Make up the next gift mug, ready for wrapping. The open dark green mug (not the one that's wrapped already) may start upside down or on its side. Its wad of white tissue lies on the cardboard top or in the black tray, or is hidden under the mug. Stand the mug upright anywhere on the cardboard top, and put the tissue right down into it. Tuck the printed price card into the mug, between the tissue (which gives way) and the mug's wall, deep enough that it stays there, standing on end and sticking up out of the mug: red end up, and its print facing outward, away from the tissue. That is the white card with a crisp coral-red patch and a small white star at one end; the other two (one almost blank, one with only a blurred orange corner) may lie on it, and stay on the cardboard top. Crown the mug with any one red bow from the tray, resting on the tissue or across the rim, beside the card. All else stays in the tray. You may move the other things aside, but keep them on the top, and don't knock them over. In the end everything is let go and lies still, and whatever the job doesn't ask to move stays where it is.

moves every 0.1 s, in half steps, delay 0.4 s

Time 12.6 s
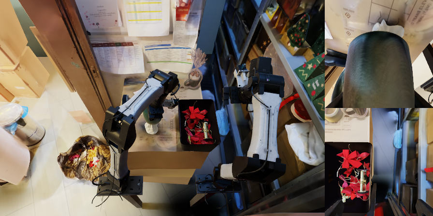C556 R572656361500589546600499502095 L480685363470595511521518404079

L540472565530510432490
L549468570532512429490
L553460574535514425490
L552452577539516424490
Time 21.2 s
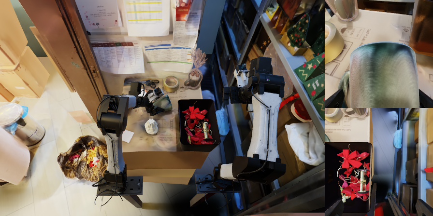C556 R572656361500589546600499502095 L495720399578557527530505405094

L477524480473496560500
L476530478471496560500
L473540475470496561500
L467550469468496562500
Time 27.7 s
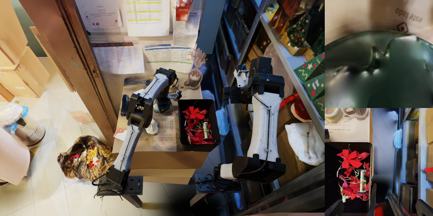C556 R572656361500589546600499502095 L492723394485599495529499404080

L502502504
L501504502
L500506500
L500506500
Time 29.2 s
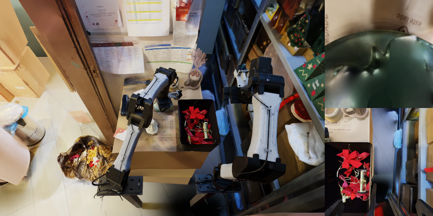C556 R572656361500589546600499502095 L493722395489599496528499404080

L537426531520508431490
L540426532522510430490
L540426532526510430490
L541422529528512429490
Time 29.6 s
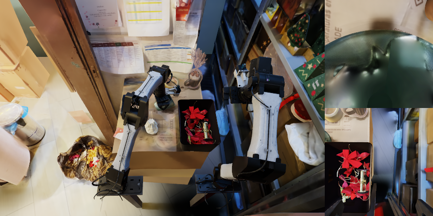C556 R572656361500589546600499502095 L495720398510599496529493405080

L542418531534512428490
L543410535538514426490
L542408533542516426490
L541406534545518427490
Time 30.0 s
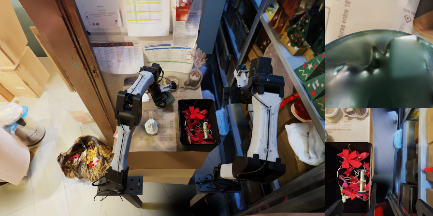C556 R572656361500589546600499502095 L495718400534594498528488405080

L541408529547520426490
L542408527549520427490
L543412519551522427490
L542412513554524427490
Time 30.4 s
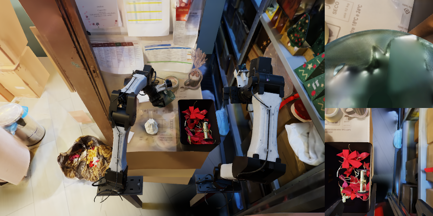C556 R572656361500589546600499502095 L497717401555583504524488404080

L541418502555528429490
L539422493554528432490
L532432483550528438490
L525438477545526445490
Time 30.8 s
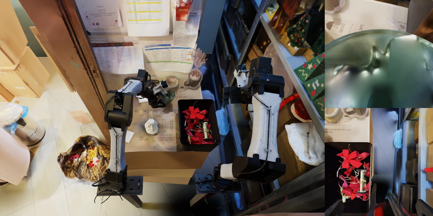C556 R572656361500589546600499502095 L499718402573568509519492402080

L518434482539522457490
L515446484530518466490
L513456485525516473490
L510464484519514475490
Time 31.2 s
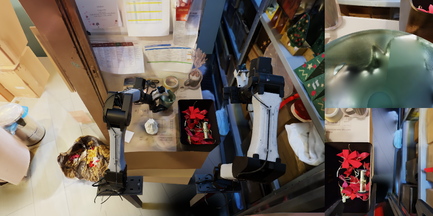C556 R572656361500589546600499502095 L502721400586550511513500401080

L507470483517514476490
L507476483514512478490
L507482483510512480490
L507486483509512482490
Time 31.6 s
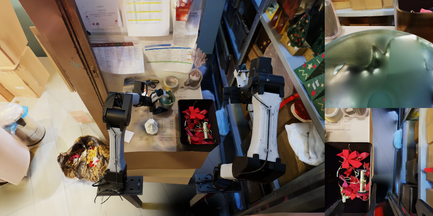C556 R572656361500589546600499502095 L502721398590542511510505401080

L507492483507512483490
L507498481505512482490
L507498481505512482490
L507498481506510484490
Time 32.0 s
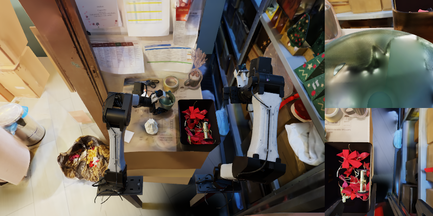C556 R572656361500589546600499502095 L502721398591540512510508401080

L507498481505510487490
L507498481505510487490
L505498482505510487490
L505498482505510487490
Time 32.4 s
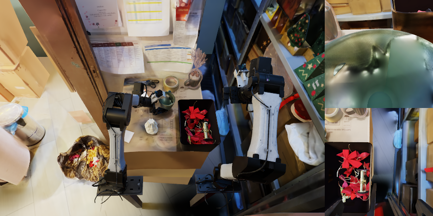C556 R572656361500589546600499502095 L503721398592538511509508401080

L506498484503508488490
L504498485500506491490
L504498489499504494490
L503498492
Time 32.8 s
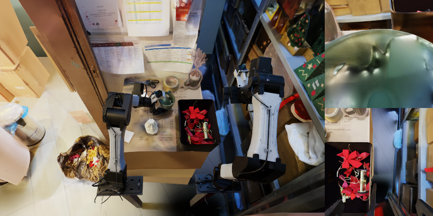C556 R572656361500589546600499502095 L503721398592537511508509401080

L503498496
hold
hold
hold
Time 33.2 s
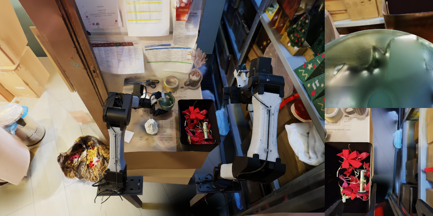C556 R572656361500589546600499502095 L503721396594533509506510401080

L500498500500500500516
L498498501500500500516
L498498501500500500515
hold
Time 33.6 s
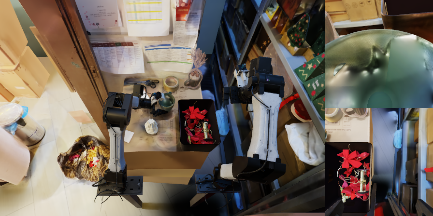C556 R572656361500589546600499502095 L503721396594532509506510401080

L500504504
L498504505
L498504505
L498504505
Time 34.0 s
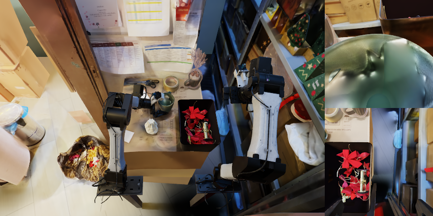C556 R572656361500589546600499502095 L503720395595531507505509401094

L498504505
L498504505
L497502504
hold
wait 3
